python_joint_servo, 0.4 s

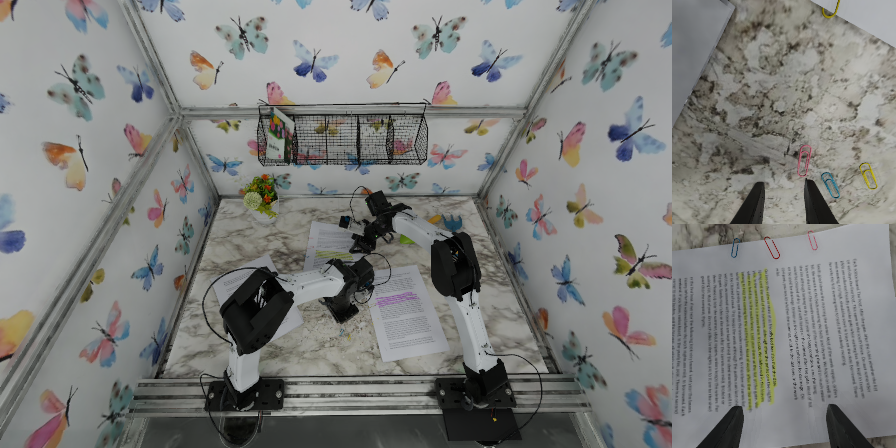R joints 25 138 114 -45 -27 -48, 460 -4 55, 11 56 -82, 98 -20 -1, 60. L joints -51 108 70 -52 1 7, 209 51 34, 0 0 -100, -85 -53 1, 29. Camera -123 67 890, 63 -1 -78, -1 -100 0
right.servo_j([0.438, 2.412, 1.998, -0.785, -0.470, -0.842])
right.gripper.move(0.060)
left.servo_j([-0.891, 1.885, 1.228, -0.914, 0.018, 0.123])
left.gripper.move(0.029)

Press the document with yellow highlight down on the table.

right.servo_j([0.438, 2.412, 1.998, -0.785, -0.469, -0.842])
right.gripper.move(0.059)
left.servo_j([-0.689, 1.862, 1.266, -0.865, 0.027, 0.148])
left.gripper.move(0.033)
